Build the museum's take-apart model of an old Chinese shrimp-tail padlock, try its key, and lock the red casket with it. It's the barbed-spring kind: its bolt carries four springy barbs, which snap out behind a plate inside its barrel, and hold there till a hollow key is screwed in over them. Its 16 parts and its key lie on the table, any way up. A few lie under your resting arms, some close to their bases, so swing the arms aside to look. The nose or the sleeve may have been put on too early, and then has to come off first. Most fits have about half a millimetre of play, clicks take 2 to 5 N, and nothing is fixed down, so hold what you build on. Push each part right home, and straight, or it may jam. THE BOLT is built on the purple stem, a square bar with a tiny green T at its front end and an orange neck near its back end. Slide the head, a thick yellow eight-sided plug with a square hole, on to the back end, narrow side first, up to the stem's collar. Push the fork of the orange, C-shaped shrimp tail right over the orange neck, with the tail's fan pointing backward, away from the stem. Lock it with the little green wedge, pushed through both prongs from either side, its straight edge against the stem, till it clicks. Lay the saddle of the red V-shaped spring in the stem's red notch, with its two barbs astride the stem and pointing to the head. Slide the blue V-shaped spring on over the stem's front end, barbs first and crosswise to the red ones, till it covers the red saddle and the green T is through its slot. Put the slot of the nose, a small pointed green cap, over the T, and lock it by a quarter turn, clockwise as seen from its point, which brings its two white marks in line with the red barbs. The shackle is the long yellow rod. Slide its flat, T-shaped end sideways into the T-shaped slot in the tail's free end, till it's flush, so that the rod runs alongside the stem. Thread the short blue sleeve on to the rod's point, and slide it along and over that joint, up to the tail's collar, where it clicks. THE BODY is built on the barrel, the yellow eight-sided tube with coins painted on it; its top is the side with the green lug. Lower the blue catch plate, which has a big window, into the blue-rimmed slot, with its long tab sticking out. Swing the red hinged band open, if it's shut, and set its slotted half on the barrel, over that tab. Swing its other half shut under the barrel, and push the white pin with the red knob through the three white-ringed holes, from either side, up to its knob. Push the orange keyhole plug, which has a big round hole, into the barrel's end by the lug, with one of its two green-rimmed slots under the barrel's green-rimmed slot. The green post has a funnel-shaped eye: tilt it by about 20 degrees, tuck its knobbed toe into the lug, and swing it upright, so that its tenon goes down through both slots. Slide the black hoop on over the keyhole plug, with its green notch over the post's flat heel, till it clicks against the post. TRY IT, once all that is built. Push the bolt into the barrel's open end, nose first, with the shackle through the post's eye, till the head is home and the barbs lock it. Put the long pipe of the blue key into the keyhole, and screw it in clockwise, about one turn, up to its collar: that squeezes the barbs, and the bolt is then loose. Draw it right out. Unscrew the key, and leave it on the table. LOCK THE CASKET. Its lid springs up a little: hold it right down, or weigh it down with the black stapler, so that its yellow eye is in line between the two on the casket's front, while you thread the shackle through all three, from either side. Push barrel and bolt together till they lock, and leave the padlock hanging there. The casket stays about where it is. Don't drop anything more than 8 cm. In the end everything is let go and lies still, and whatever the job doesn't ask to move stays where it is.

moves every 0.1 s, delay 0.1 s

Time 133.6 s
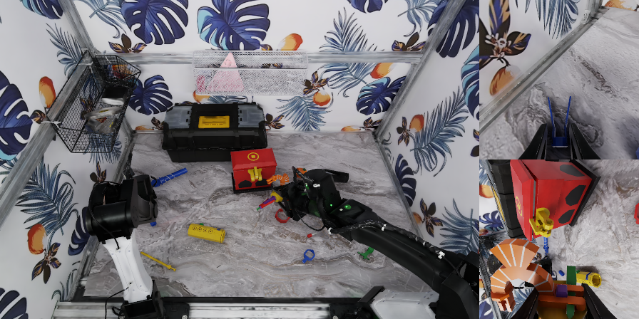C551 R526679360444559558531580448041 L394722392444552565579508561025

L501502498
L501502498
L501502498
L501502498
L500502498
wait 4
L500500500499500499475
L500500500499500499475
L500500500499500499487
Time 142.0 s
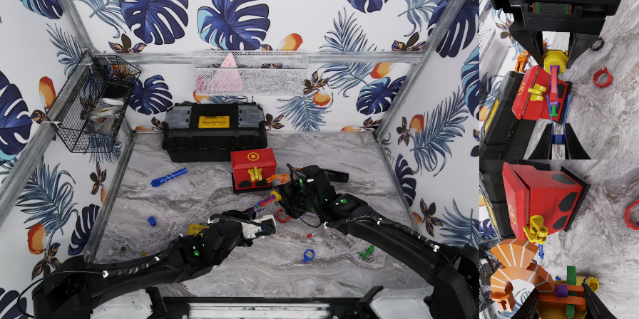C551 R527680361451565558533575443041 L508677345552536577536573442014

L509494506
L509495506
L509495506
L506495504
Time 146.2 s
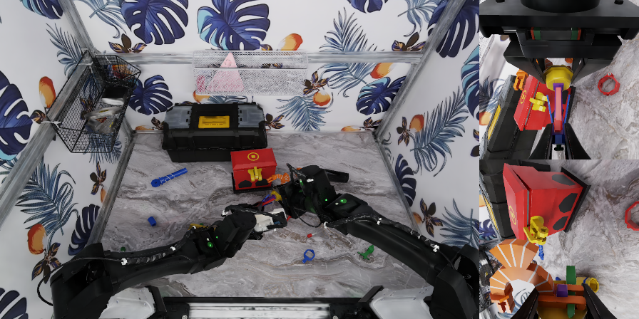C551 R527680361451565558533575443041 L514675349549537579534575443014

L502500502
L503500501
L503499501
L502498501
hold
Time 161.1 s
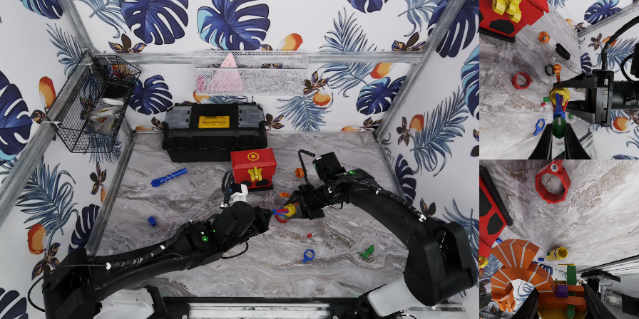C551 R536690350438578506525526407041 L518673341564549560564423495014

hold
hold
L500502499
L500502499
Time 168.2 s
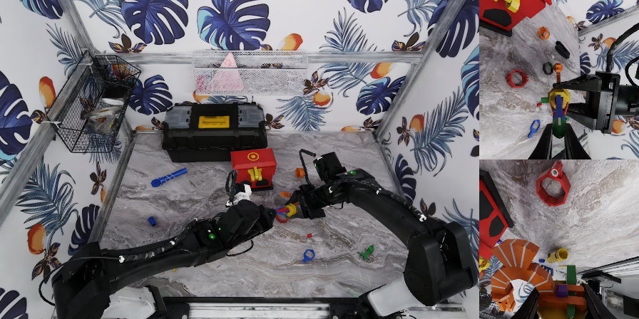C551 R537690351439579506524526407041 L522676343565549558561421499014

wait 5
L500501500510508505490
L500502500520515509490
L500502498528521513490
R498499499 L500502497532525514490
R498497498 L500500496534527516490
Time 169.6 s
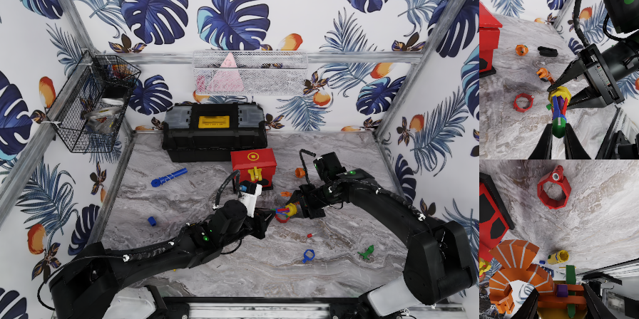C551 R537691351439579507524526407041 L522677344576538553565452441014

R498497498 L500500495536528516490
R499497498 L501501495536528516490
R499498498 L501501496537528516490
R499498498 L501501496537528516490
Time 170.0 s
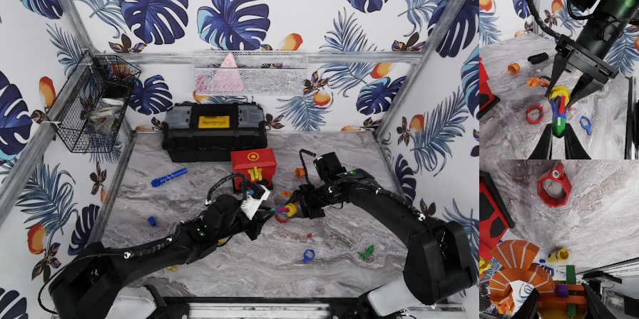C551 R537690351439579507524526406041 L521676345583534544550485415014

R499498499 L501501496537528517490
R499498499 L501501496526520512490
R499498499 L501501496516512508490
R499498499 L501501496507506504490
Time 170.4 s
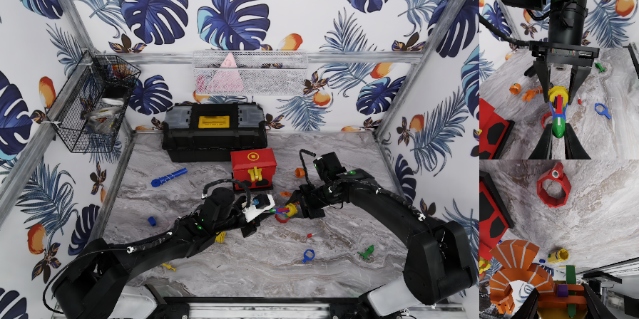C551 R537690351439579506524526406041 L521676344588533534529520406014

R499498500 L501501497503503503490
R499498500 L500501498
R499497501
R499497501
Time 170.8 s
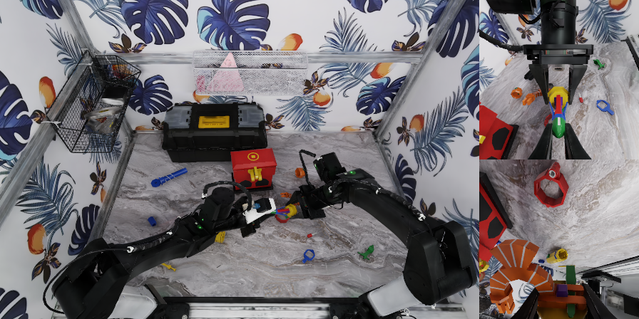C551 R537691351439579506524525406041 L522676344589533532525526407014

R499497501
R499499501 L500501500499500500514
R500500500500500500490 L500500500500500500512
L500500500500500500510
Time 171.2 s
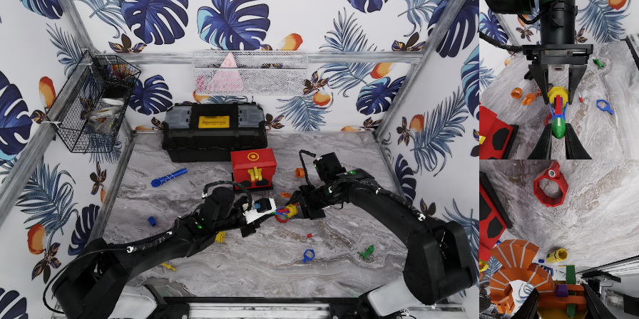C551 R536690350438578504525525406041 L522676344589533532524526406020

R507503505501503497490 L500498500
R512505509502504495490 L499497500
R513506509502504494490 L499498500
R513506510502505494490 L500498500
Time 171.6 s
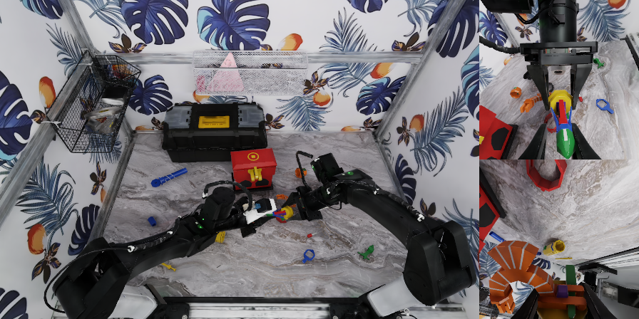C551 R534689348434575501526525407041 L522677344589533532524526406025

R513506510502505494490 L500498500
R513507509502504494490 L500498500
R511506508502504494490 L499498500
R509505506502503495490 L500498500
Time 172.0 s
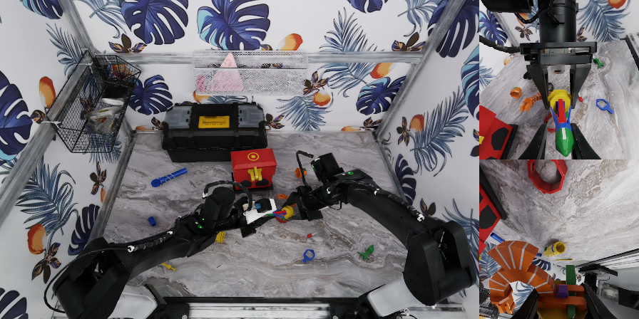C551 R534689349436577503526525407041 L522677344589533532524526406025

R506503504501502497490 L500498500
R503502502 L500498500
R502501501 L500498500
L500498500
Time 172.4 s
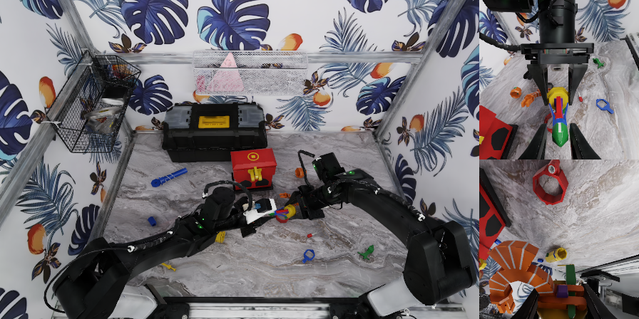C551 R536690350439579505525525406041 L522677344589533532524526406025

hold
hold
hold
hold
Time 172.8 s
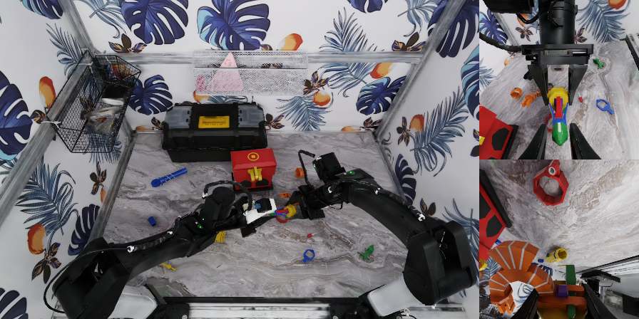C551 R537690350439579505525525406041 L522676344589533532524526406025

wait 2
R493497507513490503490 L488504497500499503500
R488494514527480505490 L476507493500499507500
R483493517537472506490 L465512490499499510500
R481493515541469506490 L460523488498499514500
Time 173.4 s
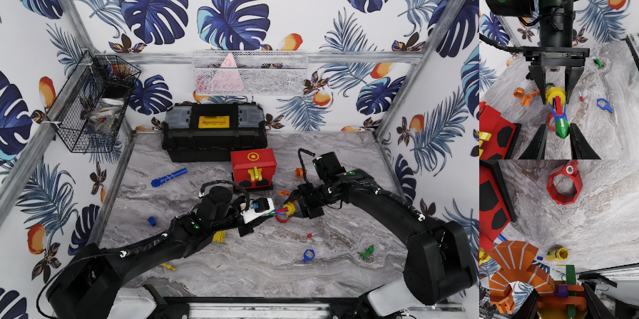C551 R536690353437577509532537413040 L519673343588533534525528407025

R480492512544468506490 L459539491497497520500
R480491511546468506490 L459550494497496525500
R479488509547467505490 L458554497498495528500
R477485508549467504490 L455555499499494530500
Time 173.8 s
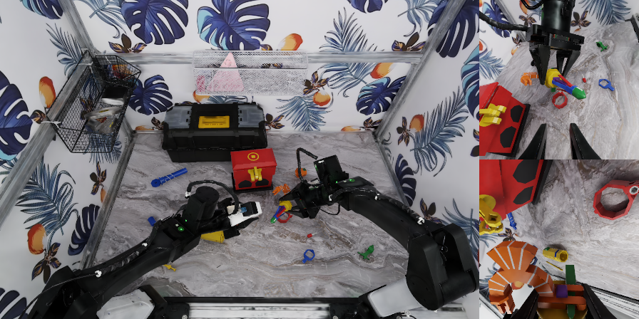C551 R533690357430569519551566445040 L508676342582543537524534409025

R477482506550468504490 L453553497499495531500
R478482504551469504490 L452552495499496532500
R479480502552471503490 L451550491498498532500
R479479502553471503490 L450548489497499532500
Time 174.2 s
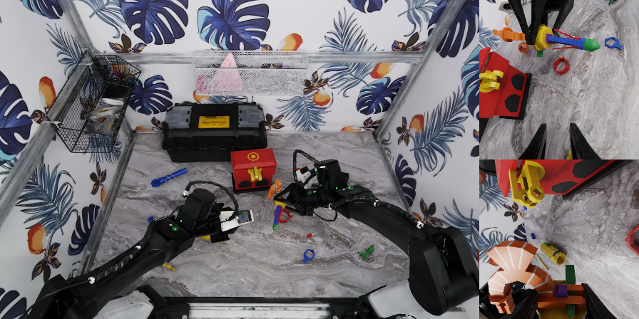C551 R529687359423559525559580493040 L497686343567562542518541411025

R480477500554472502490 L449545486496500532500
R481475498554473502490 L448543483496501532500
R482475495555475501490 L447539480495503532500
R483474493556476501490 L446536478494504532500
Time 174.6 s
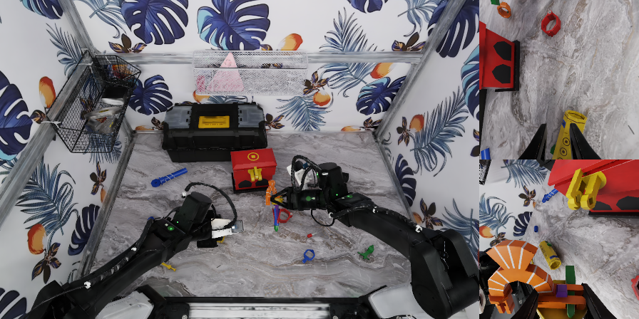C551 R525684359417547529555571543040 L484695341548577542507545411025

R484473491557477501490 L445535475492505533500
R485473490557478501490 L446533473491506533500
R486472488557479501490 L446528471490507532500
R487472486558481501490 L445524470489507531500
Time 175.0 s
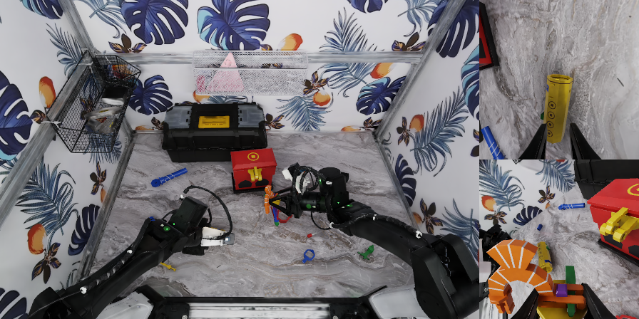C551 R522680358411534531543539581040 L472701336527588538491542410025

R489471483558482501490 L445520468488508531500
R490471481559483501490 L445517466487509530500
R491471480559484501490 L449513467487510528500
R492472478559486502490 L452510469487511527500
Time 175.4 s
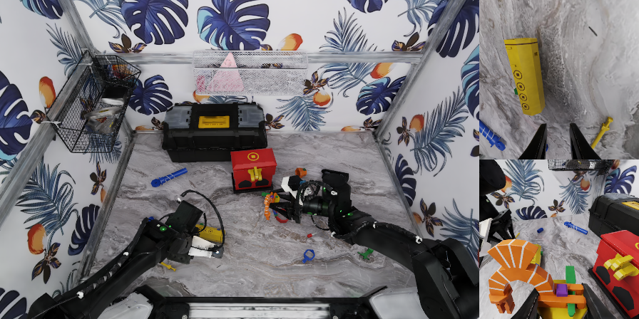C551 R520674354407521530529493596040 L458704330507595531475531408025

R493474476557487502490 L456508472488511525500
R495475475556489502490 L458506474488511524500
R496476475552491502490 L463511477489508519500
R497478475549492502490 L468517478489505515500
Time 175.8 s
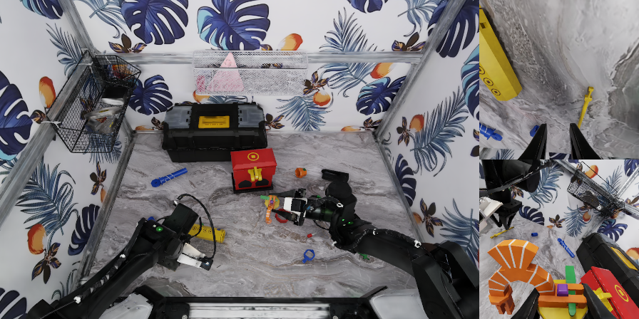C551 R519669349404508525517447583040 L449705325491596525461520410025

R498484478539494502490 L471525479489502512500
R499489480531495502490 L474530479489501511500
R499493485521497502490 L481523484491501508500
R498494489513497502490 L487515488494501506500
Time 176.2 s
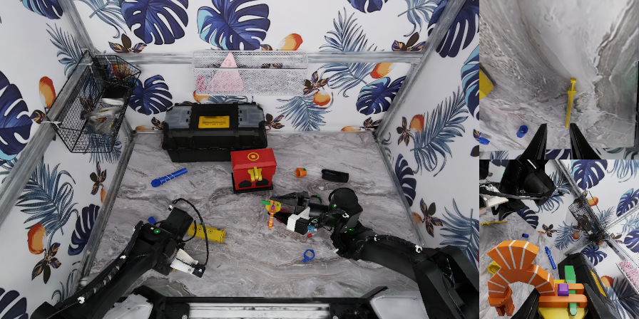C551 R519666343402500521513422561040 L442710322484597520458511410025

R498494492508498502490 L491509491495501505500
R498496494506499502490 L491509489495501505500
R498497494504499502490 L491509488494501505500
R498497494503499502490 L491509488494500505500
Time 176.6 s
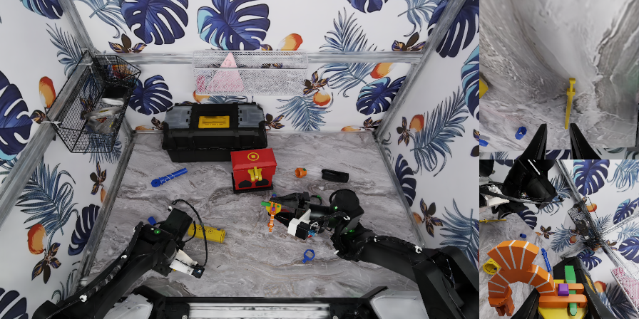C551 R519665342402499520512417555041 L442711322483596520457511410025

R498498496 L492508489494500504500
R499499498 L494505492496500503500
L496503494497500502500
L497501496
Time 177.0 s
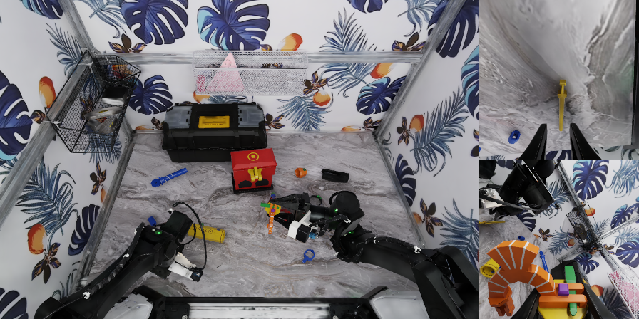C551 R519664341402497518513416553041 L440713320480596517457507410025

L498500497
L499500498
hold
hold
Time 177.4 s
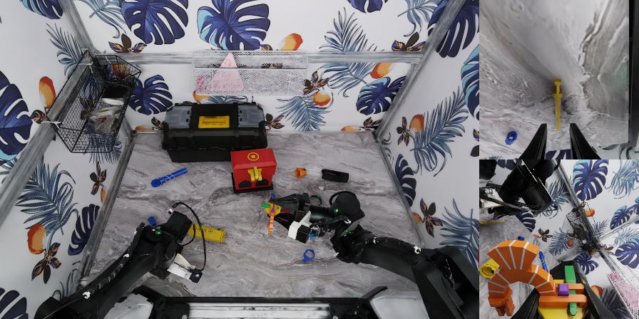C551 R519664341402496518513416552041 L440713319479596516457505410025

hold
hold
hold
hold
L498507502
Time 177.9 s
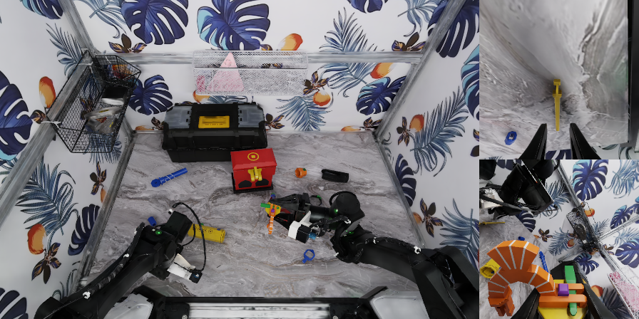C551 R519664341402496518513416553041 L440713319479596515457505410025

L496513504499500500500
L495518505
L497517509501501500500
L500513511503502499500
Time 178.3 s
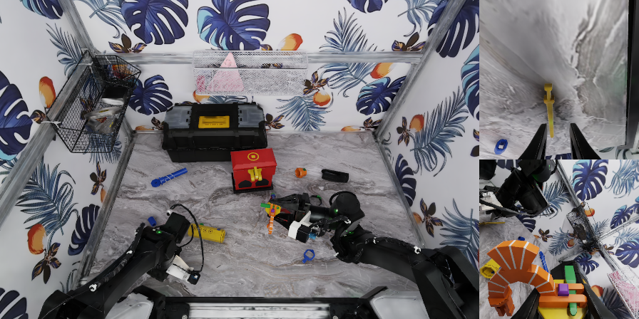C551 R519664341402496518513416553041 L437717318477597511458500409025

L501510512503502499500
L501509511504502499500
L501509509503501499500
L500509508503501499500
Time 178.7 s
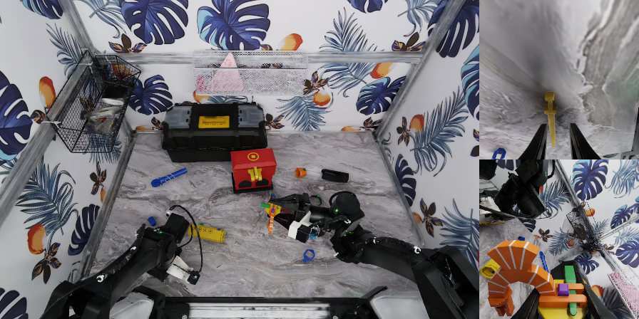C551 R519664341402496518513416553041 L437721319477597511457500410025

L500508508503500499500
L500508508503501499500
L501506507503501499500
L502503507503501499500
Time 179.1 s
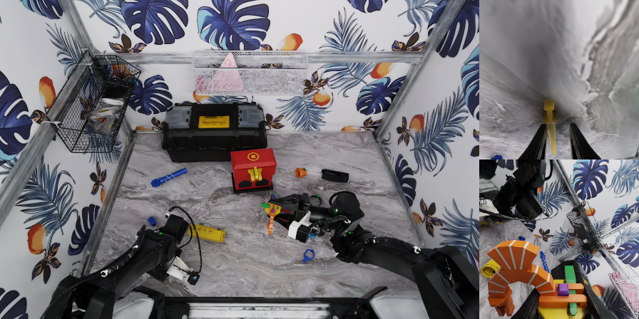C551 R519664341402497518513416553041 L436723320477597511457500410025

L502501507503500499500
L502500506503500499500
L501500505
L501500504
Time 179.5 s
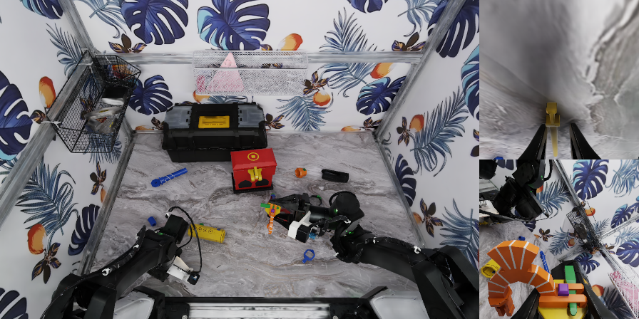C551 R519664341402497518513416553041 L436724320477597512457501410025

L501500503
L501500502
L501499502
hold
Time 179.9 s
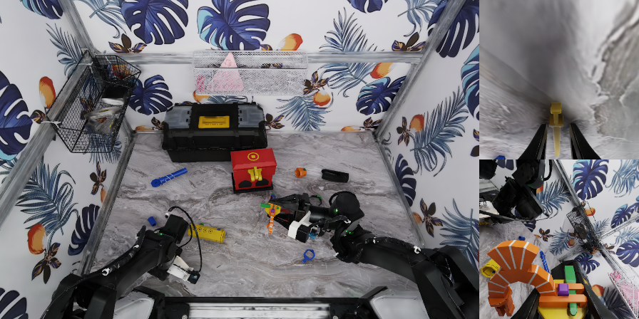C551 R519664341402497518513416553041 L436724321477596513457502410025

hold
hold
L500500500500500500475
L500500500500500500475
L500500500500500500492
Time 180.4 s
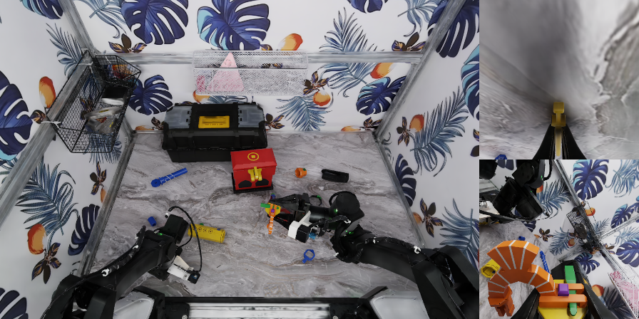C551 R519664341402497518513416553041 L436724321478596514457503410007

L500500500500500500495
L500500500500500500495
L500500500500500500495
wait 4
L502483505502499498494
L505465511505497497494
L512453537517494492494
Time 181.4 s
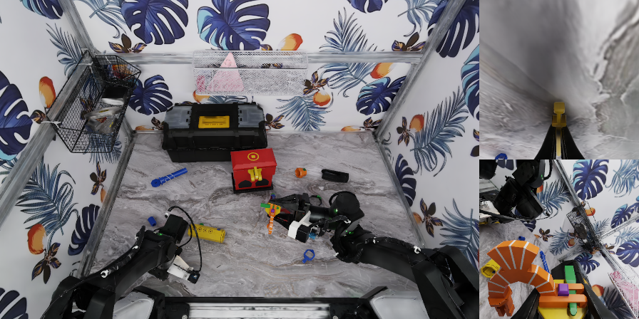C551 R519664341402497518513416553041 L436722322478596515457504410006

L517451560527491488494
L520456568531488484494
L523456573533488480494
L535452576534492474494
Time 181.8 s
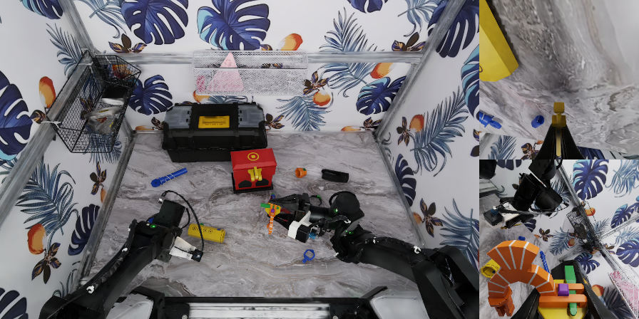C551 R519664341402497518513416553041 L440709337485592536465529411006

L544448578535496469494
L559449572531504464494
L569450566529510461494
L580452553524518459494
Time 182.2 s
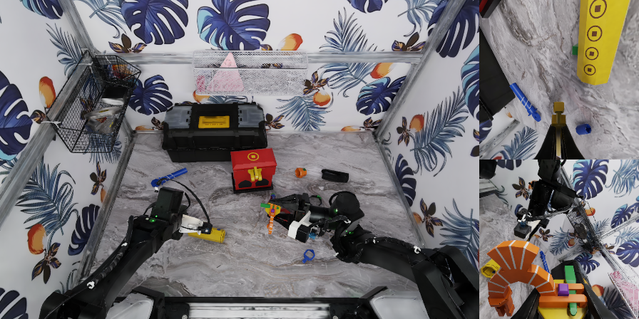C551 R519664341402497518513416553041 L451699355506580560479559422006

L588452542522523458494
L594453525518530458494
L596454511515534458494
L592456494512538460494
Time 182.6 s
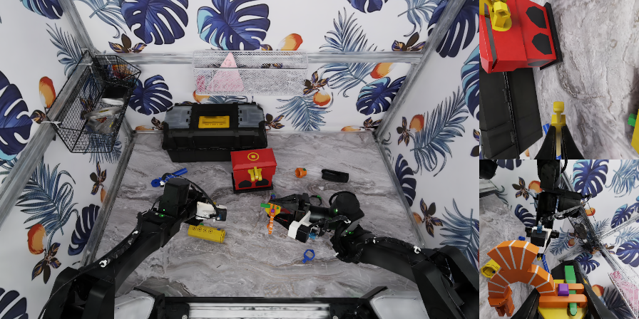C551 R519664341402497518513416553041 L474692365544562564489575435006

L588459481509541462494
L578464467507542465494
L569467459506543468494
L556471455505540472494
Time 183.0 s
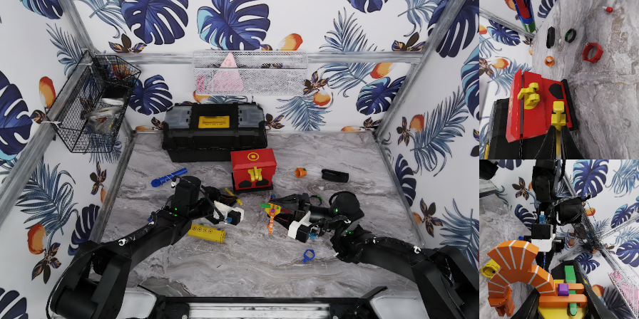C551 R519664341402497518513416553041 L497686360581540543492581441006

L546473454505537476494
L539481460503529482494
L537488465501523488494
L526492477501515492494
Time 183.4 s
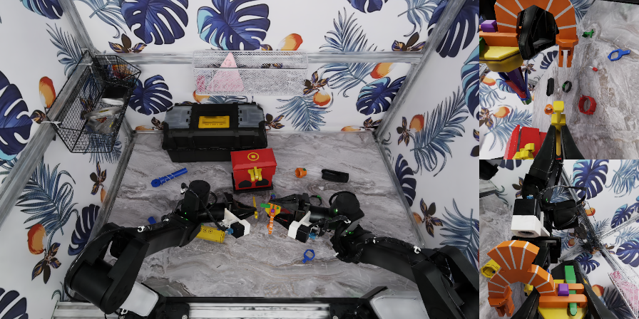C551 R519664341402497518513416553041 L511683348596522515490583445006

L514492488501508494494
L506490496502504495494
L504491498501503496494
L504493498500503497494
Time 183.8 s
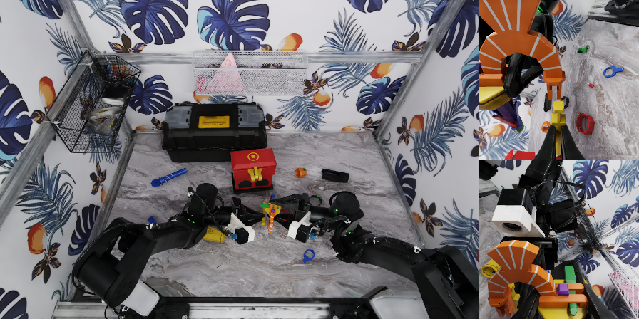C551 R519664341402497518513416553041 L516683343598519507488583446006

L503494498500503497494
L503495499501502497494
L502496500
L502497500
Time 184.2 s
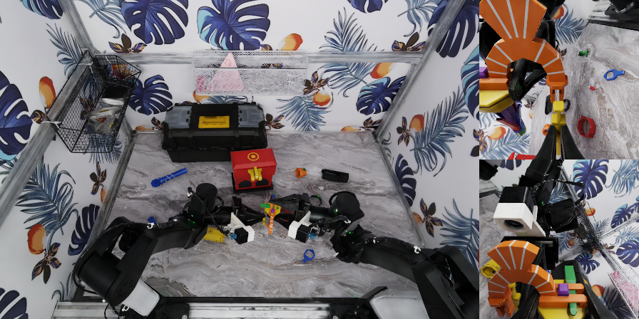C551 R519664341402497518513416553041 L516682343598517505489583446006

hold
hold
hold
hold
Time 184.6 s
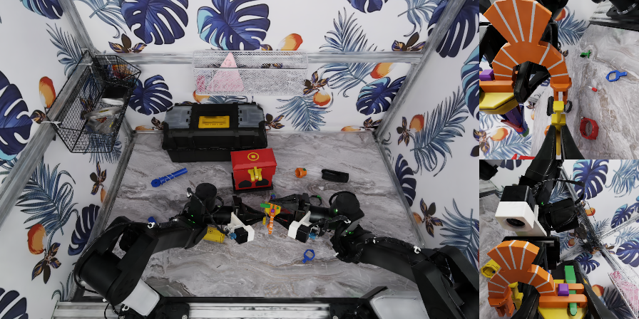C551 R519664341402497518513416553041 L516681343599516505490584446006

L501501500499499500494
L503501499
L505501498498498500494
L506502498
L505503499498498500494
L503503501499497500494
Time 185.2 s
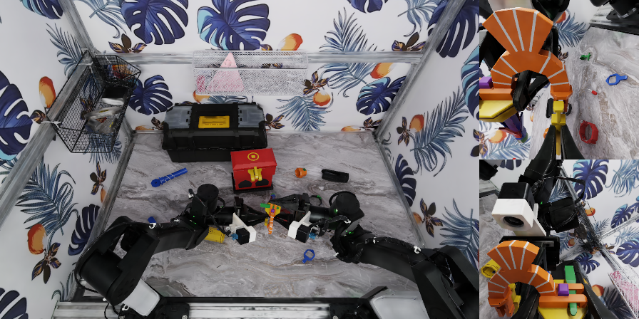C551 R519664341402497518513416553041 L518681342599515504490583445006

L503503501
L503502501
L502503501
L501504501
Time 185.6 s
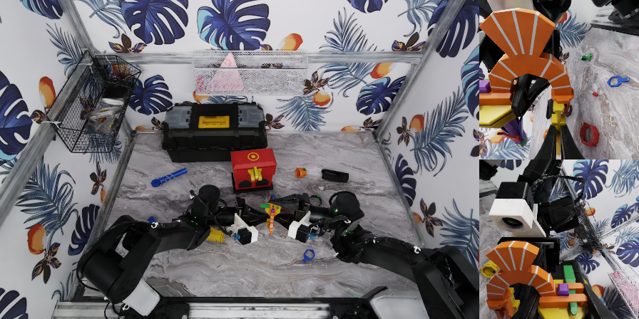C551 R519664341402497518513416553041 L519680342599514505491583445006

L500504501
L500504501
L499504501
L499503500
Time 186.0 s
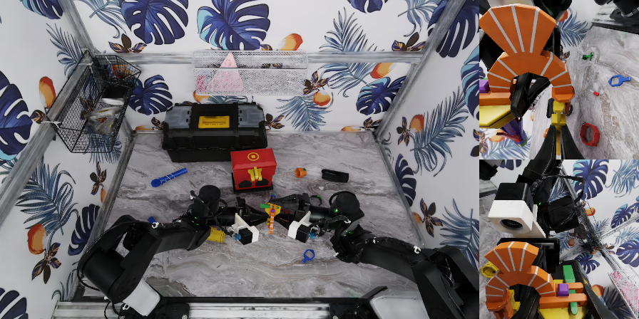C551 R519664341402497518513416553041 L519681342599514506491583445006

L499503500
hold
hold
hold
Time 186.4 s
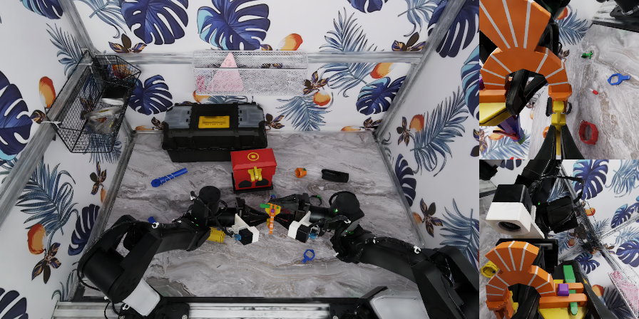C551 R519664341402497518513416553041 L519681342599515507491583445006

hold
L501500499
L502500499500500499494
L503500499500500498494
L503500500
L503499500500500497494
L503498500500499496494
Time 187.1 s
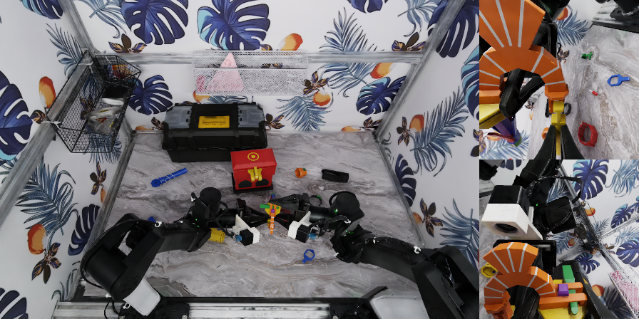C551 R519664341402497518513416553041 L520682342599514507492583444006

L503497500500499497494
L502496500
L502496500
L502496500
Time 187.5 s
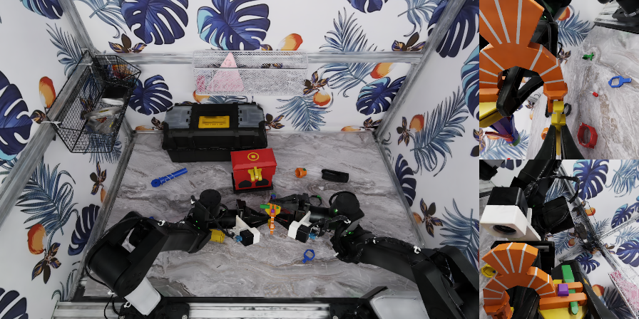C551 R519664341402497518513416553041 L520683342599513508494582443006

L502496500
L502496500
L502496500
L502496500
